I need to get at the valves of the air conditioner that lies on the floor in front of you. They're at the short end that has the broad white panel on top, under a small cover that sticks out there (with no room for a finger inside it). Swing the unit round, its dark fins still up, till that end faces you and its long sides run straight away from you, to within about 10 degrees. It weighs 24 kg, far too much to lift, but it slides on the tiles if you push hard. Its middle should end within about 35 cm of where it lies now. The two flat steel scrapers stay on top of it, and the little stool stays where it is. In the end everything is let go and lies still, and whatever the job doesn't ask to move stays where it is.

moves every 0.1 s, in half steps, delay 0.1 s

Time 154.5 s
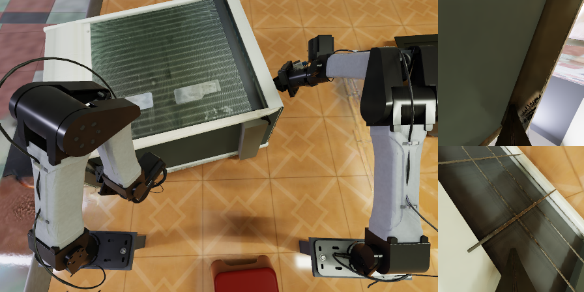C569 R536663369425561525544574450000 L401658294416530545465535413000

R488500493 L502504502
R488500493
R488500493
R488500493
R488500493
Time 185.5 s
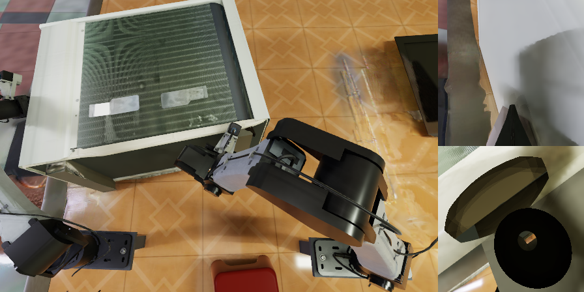C569 R497663311513570571591520463000 L341667355545566561588455484000

R513490513508506497500 L508540471486502501500
R513490511508504497500 L508540471486502501500
R511490511508504497500 L506540470486502501500
R511492511508504497500 L506540470486502501500
R511490511508504497500 L508538471488502501500
R511490509508504497500 L508540471486502501500
R511492509508504497500 L508540471486502501500
R513492511508504497500 L500500500500500500500
R513490511508504497500
R513492509508504495500
R513492509508504495500
R513492509508504495500
R515492509508506495500 L490472499502498504500
R515492511508506495500 L480440503505498508500
R515492511508506495500 L481396489503494514500
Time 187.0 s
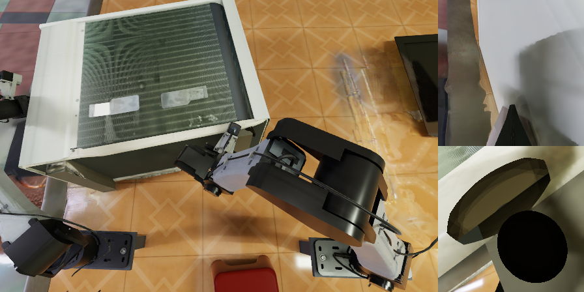C569 R497663311513569571591521463000 L341667355545566561588455484000

R515492511508506495500 L480354476503492520500
R513492511508504495500 L485326461502488528540
R513492509508504495500 L483314457503486536540
R513492509508504495500 L502316444506484534540
R515492511508506495500 L534328442508488531540
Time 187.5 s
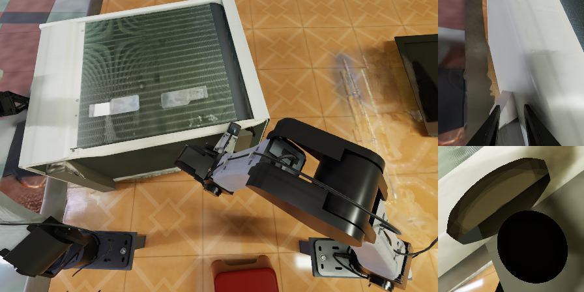C569 R497663311513569571591521463000 L339650346530576558594468493043

R515492511508506495500 L564374426503490520540
R515492511508506495500 L559418412496486522525
R513492511508504495500 L548446393492480524510
R513492511508504495500 L546456385492478527500
R513492511508504495500 L545456383496476532500
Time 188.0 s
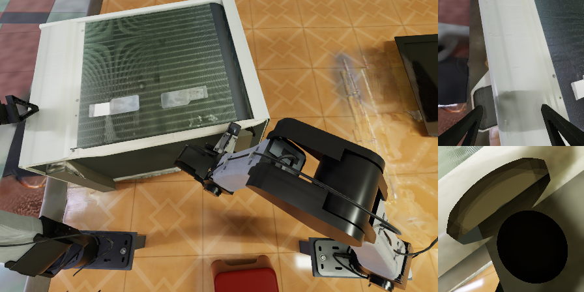C569 R497663311513569571591521463000 L355636329521581555597475499091

R513492509508506495500 L543454381497474536500
R515492509508506495500 L541458381501472540500
R513492509508504495500 L539462382505472542500
R511490509508504497500 L534466394511472545500
R511490509508504497500 L527470406515474545500
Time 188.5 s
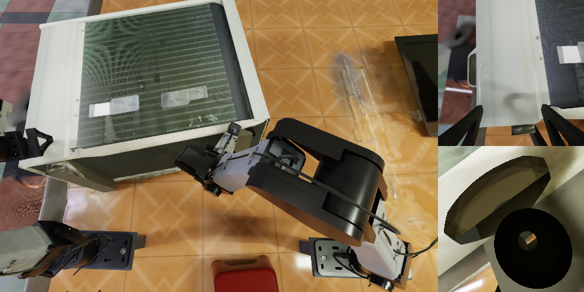C569 R497663311513569571591520463000 L373633302497585553599496512091

R513490509508504497500 L524490418517476543500
R513490509508504495500 L523510426517478543500
R513492509506504494500 L518548445495484520500
R513492509506504494500 L513576465476490496500
R511490509508504495500 L497578488465492481500
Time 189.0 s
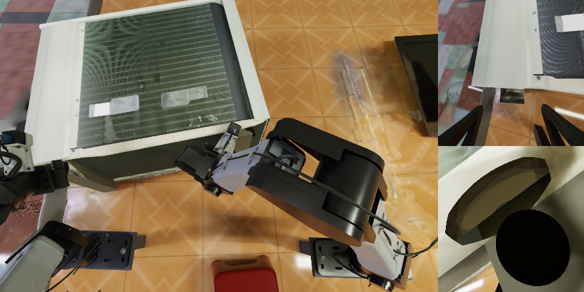C569 R497663311513569571591521463000 L383639286476581554597514521091

R511490509508504495500 L492574495464494475500
R513492509506504494500 L475538514477496484500
R513492509506504494500 L457508537492498495500
R511492509506504496500 L457498541500498502500
R511492509506504496500 L463496539502500504500
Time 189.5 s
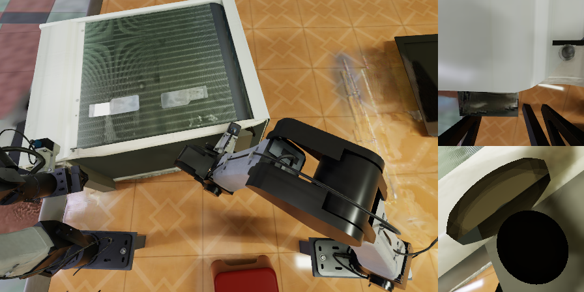C569 R497663311513569571591521463000 L387656283496595530598498518091

R511492509506504494500 L463492539504500506500
R511492509506504494500 L463488541505500508500
R511492509506504496500 L463482539509500509500
R511490509508504497500 L465478538511500509500
R511490509508504497500 L468476532513498509500
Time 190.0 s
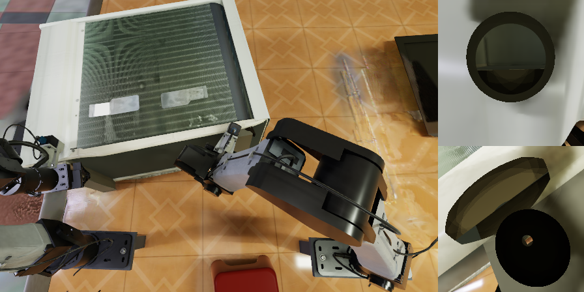C569 R497663311513569571591520463000 L386659285499597524598496517091

R511492509508504497500 L470476530513498509500
R511492509508504497500 L472476528513498509500
R511492509506504494500 L472476528513498509500
R514492507506504494500 L472476528513498509500
R511492509506504494500 L472476528513498509500
R511492509508504497500 L472476528513498509500
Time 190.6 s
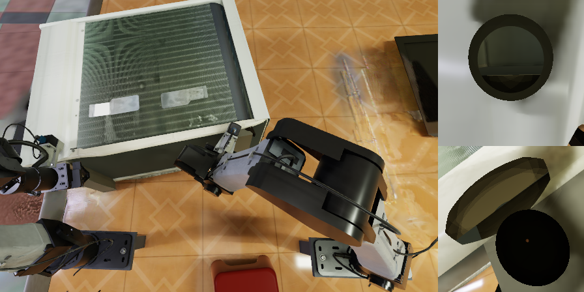C569 R497663311513569571591520463000 L385659285499597525598497517091

R511490509508504497500 L474478526511498509500
R511490509506504496500 L481480519510498507500
R511492509506504494500 L487486511506498504500
R511492509508504497500 L491490507
R511490509508504497500 L491490507
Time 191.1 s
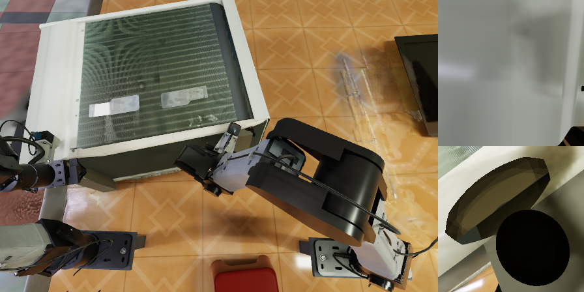C569 R497663311513569571591520463000 L383657288496596528599499517091

R511492509506504494500 L492490505
R513492509506504494500 L492490505
R511490509506504496500 L492490505
R511490509508504497500 L492490505
R511490509508504497500 L492490505
R511492509506504496500 L494494506
R511492509506504496500 L496496504
R511490509508504497500
R511490509508504497500
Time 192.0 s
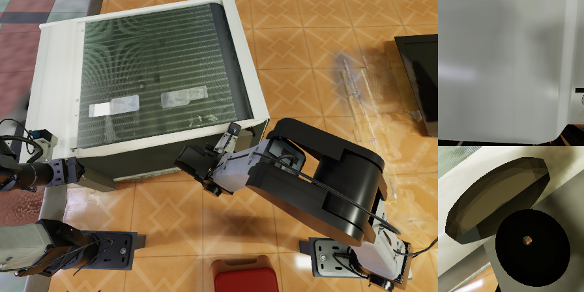C569 R497663311513569571591520463000 L383656289495596529599500517091

R511492509506504496500 L498498502500500500460
R511490509506504496500 L498498502500500500460
R511490509508504497500 L500500500500500500460
R511492509508504497500 L514502501502504494460
R511492509506504496500 L514502501502504494460
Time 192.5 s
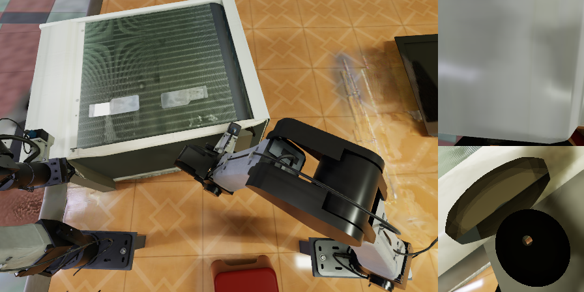C569 R497663311513569571591520463000 L380656289493595529598502519054

R511492509506504494500 L514502501502504494460
R511492509506504494500 L514502499502504494490
R511490509508504497500 L514502499502504494490
R511490509508504497500 L514502501502504494490
R511490509508504497500 L514502501502504494490
R511492509508504497500 L514502501502504494490
R511492509508504497500 L514502501502504494490
R511490509506504494500 L514502501502504494490
R514492507506504494500 L514502499502504494490
R511490509508504497500 L512502501
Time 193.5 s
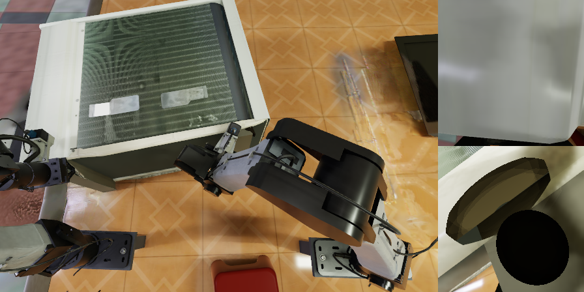C569 R497663311513569571591520463000 L380656289493595529598502519054

R511490509508504497500 L512502501
R511492509508504497500 L512502501
R511490509508504497500 L512502501
R511490509506504496500 L512502501
R517494511507506492500 L510504497498502496490
R523496516509508491500 L506504494496500498490
R544492525513514487500 L519512483492500493490
R566488535517520481500 L532518474491502489490
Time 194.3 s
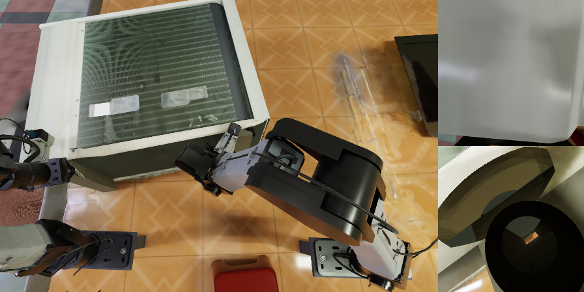C569 R498664311515569571591519463000 L380656289493595529598502519054

R599482543522526472500 L555528454483502479490
R634476556529536462500 L581538436478502470490
R668470562536542450500 L602544417473504464490
R700462569540548441500 L622550401467504455490
R717458572543552435500 L632552393465504451490
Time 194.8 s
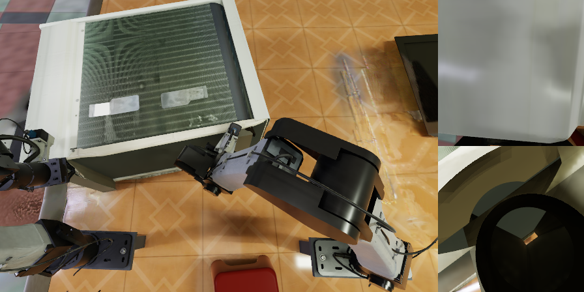C569 R498664311516569571591519462000 L381655288493595529598502519054

R733452571545556429500 L643554384462504447490
R738452569545556427500 L645556378460504447490
R740448568546556425500 L646558374458504447490
R500500500500500500500 L500500500500500500490
L500500500500500500490
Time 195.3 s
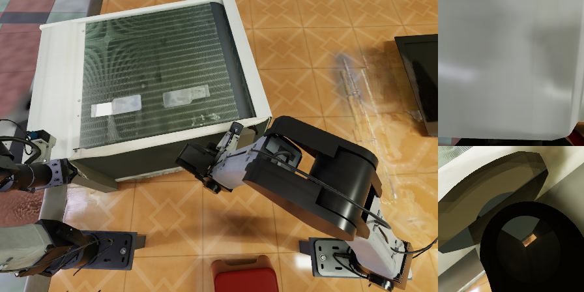C569 R500664313520567572590517460000 L383655288497596529598498519053

R510504503 L511506491
R512504503500504494500 L511506491
R512502505502504494500 L511506491
R512498507504504496500 L511506491
R512498507504504496500 L511506491
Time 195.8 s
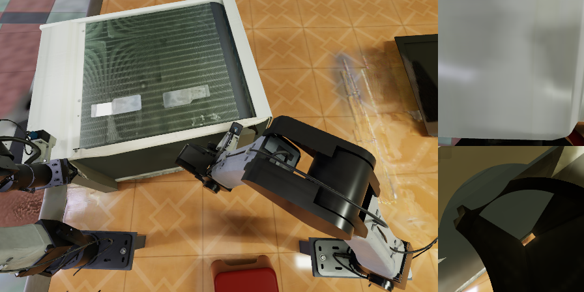C569 R501665312520568570590515460000 L383655288497596529598498519053

R512498507504504496500 L511506491
R517496509504506494500 L513508487494500496490
R523496512507506492500 L517510485494500494490
R547496519511512487500 L532518470489500487490
R570494527514518479500 L547526455483502483490
R602490535518524469500 L571534433476502474490
R633484546525530460500 L593544410468502466490
R665480550528536450500 L616550390461502459490
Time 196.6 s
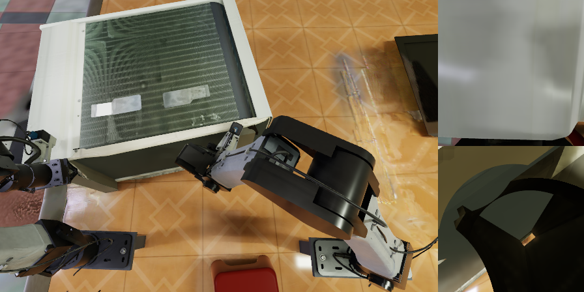C569 R501665312521568570590515459000 L383655288497596529598498519053

R694474556532542440500 L634552371455502453490
R722466558537548429500 L657554349448502444490
R750460560540552419500 L677558328442502438490
R500500500500500500500 L500500500500500500490
R500500500500500500500 L500500500500500500490
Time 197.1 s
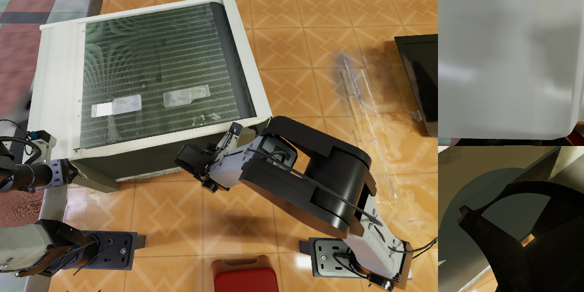C569 R501665313523567571590514458000 L383655288497596529598497519053

R508504501 L507506492494500496490
R510504501 L504506496494500496490
R508504503 L502504496
R510504503 L502504496
R510504503 L502504498
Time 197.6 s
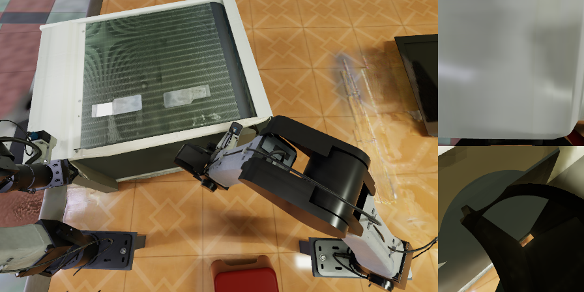C569 R502665313524567570590512458000 L383655287498596529598497519053

R518504505502504494500 L504506496494500496490
R524504508502506494500 L509508493494500494490
R545502517507510486500 L519514483491500489490
R568498525512514479500 L532520472487500485490
R604492536516522469500 L552528454482502479490
R641486546523530458500 L571536435474502472490
R671478553528536446500 L588540420470502466490
R702470559535542436500 L605546403465502459490
R720466560537544431500 L614548394461502457490
R736460561538546423500 L623548387459502453490
R740456562538548421500 L627548383457502451490
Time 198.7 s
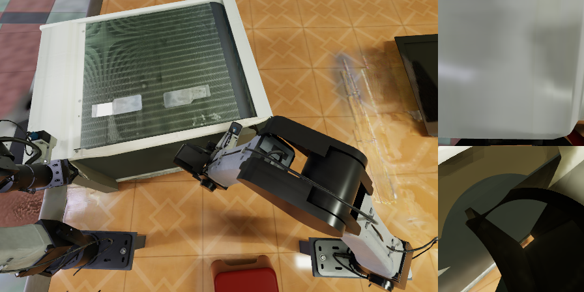C569 R502664313525565571589512457000 L384655287498596529598497519053

R748452562540550419500 L631550377455502451490
R500500500500500500500 L500500500500500500490
R500500500500500500500
R504502504 L511506489
R506502502 L511506489496500496490
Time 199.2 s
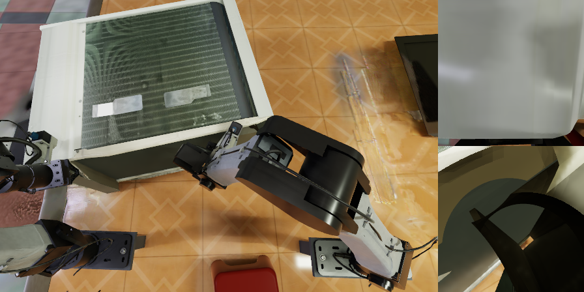C569 R502664314527564572589511456000 L384655287499596528598496519053

R512502507502504496500 L515508487494500494490
R519502509504506494500 L521510483493500491490
R541500517507510488500 L536516473489502487490
R560498524509514483500 L551522462485502481490
R586494532514518475500 L572530445482502473490
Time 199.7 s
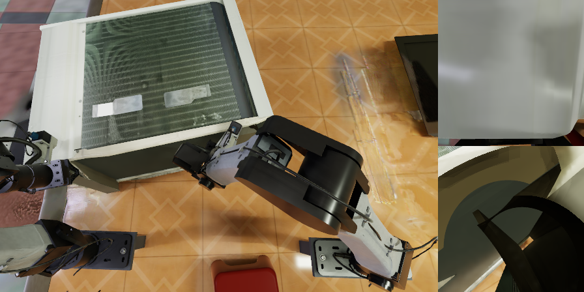C569 R502664314528564572589510456000 L384655287499596528598496519053

R613488540519524465500 L593536429477504464490
R643484546523530458500 L615540410471504456490
R671478553528536448500 L634544395466504449490
R696472556531540438500 L655546379462504441490
R724466558533544428500 L679548361457506433490
R500500500500500500500 L500500500500500500490
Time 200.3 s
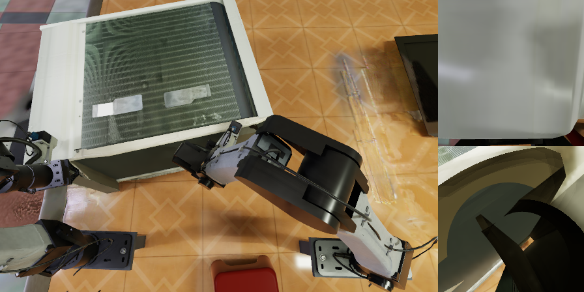C569 R502664314528564572589511455000 L384655287499596528598496519053

R500500500 L500500500500500500490
R506502504 L504506494496500496490
R508502503 L504506496496500496490
R514502507502504494500 L508506495494502494490
R519500509504506494500 L513508493494502494490
R539496519509510487500 L525512486493502487490
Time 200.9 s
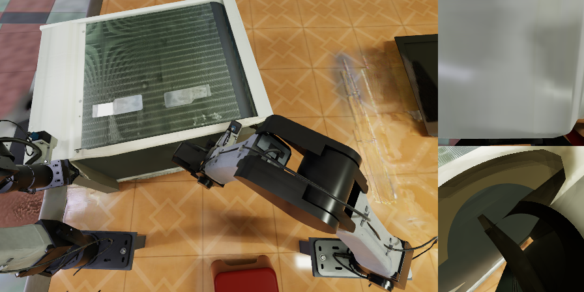C569 R502664314529564571589510455000 L384655287499596528598495519053

R560490526513514481500 L538516477489502481490
R591480539520520471500 L561522462486504473490
R623470549527526460500 L582528450483506465490
R650458557534532450500 L601532437479506458490
R678448563538538441500 L622536425476506450490
R692440566543540435500 L632538417474506446490
R706434569545542429500 L641536412472508442490
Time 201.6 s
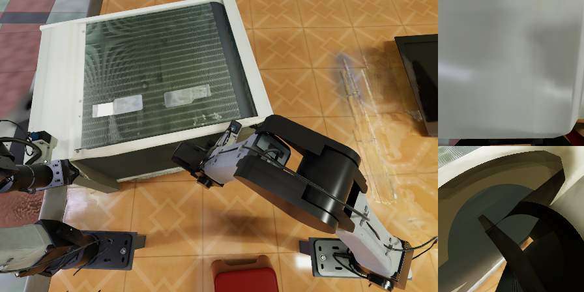C569 R502664315529564571588510454000 L384655287499596528598495519053

R714430570548544425500 L647536408472508440490
R721426570550546423500 L653536405470508438490
R500500500500500500500 L500500500500500500490
R500500500 L500500500500500500490
R506504504 L513506491
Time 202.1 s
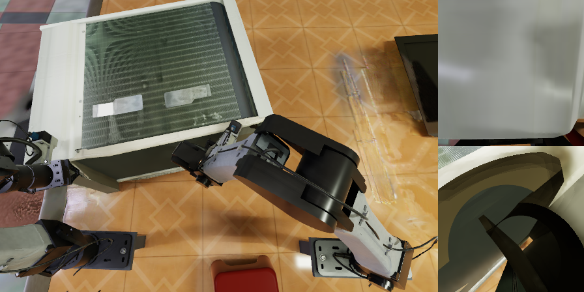C569 R502664315530564571588510453000 L385655287500596528598495519053

R510504503500504494500 L513506491
R527500512505508490500 L523510482493502491490
R547498521509510487500 L536516473491502485490
R600488537518520469500 L576530441480504470490
R657478553526532452500 L617542408471504456490
R706462563535540432500 L657546375460504441490
R758446571542548415500 L696548344451506426490
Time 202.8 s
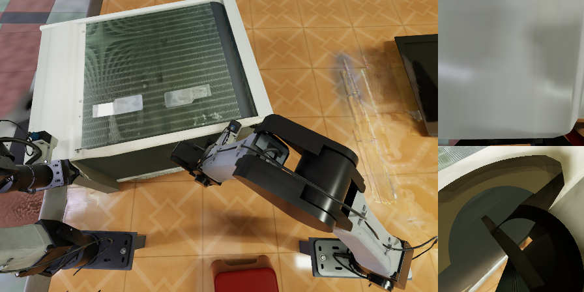C569 R502664315531564570588509453000 L385655287500596528598495519053

R758446569542546415500 L700546342451504426490
R500500500500500500500 L500500500500500500490
L500500500500500500490
R508504507 L507506490494500494490
R510504507500504496500 L502506494496500496490
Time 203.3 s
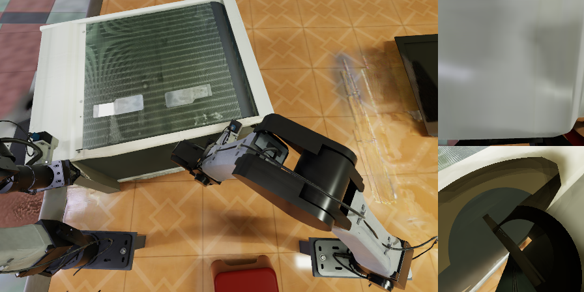C569 R503664315533563570587508452000 L385655287500596528598494519053

R511504509 L502506496
R512504507 L504506496
R512506507 L504506496496502496490
R531502514505506490500 L517512487493502491490
R549500522507510486500 L532518478489504485490
R613486542519522465500 L585530438477504464490
R678470563530534444500 L638544396466506443490
R735450573540544423500 L689544355453506424490
R791432581547552401500 L738542317443506406490
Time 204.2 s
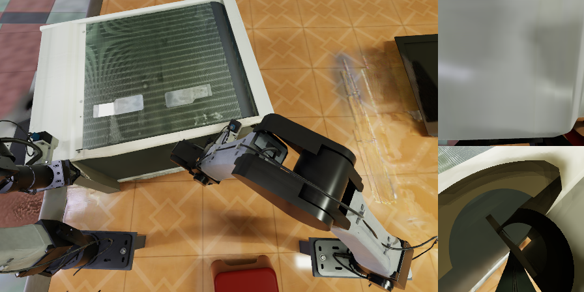C569 R503664315534563570587507452000 L385655287501596528598494519054

R500500500500500500500 L500500500500500500490
R500500500500500500500 L500500500500500500490
R508504499 L496504502
R508504501 L498506500
R506504502 L500504500
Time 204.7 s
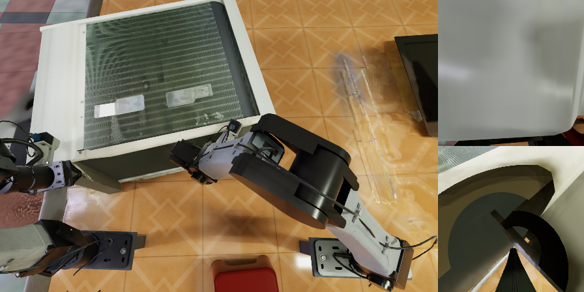C569 R504664315537562569586504450000 L387655286502596527598492519054

R508504505 L500506500
R508504505 L500504500
R508504503 L500504500
R518502507502504496500 L504506498
R527500512505506492500 L508508497496502494490
R562494527509512481500 L513510493495502492490
R595488539516518471500 L517512489495502492490
R633478550521524457500 L521514487493502489490
R672468561528530444500 L527516482491502487490
R704456569533536432500 L572528449482504469490
R735446575538540421500 L618538416471504452490
R747440576540540415500 L663540384463506433490
R759434579543540411500 L705540351454506416490
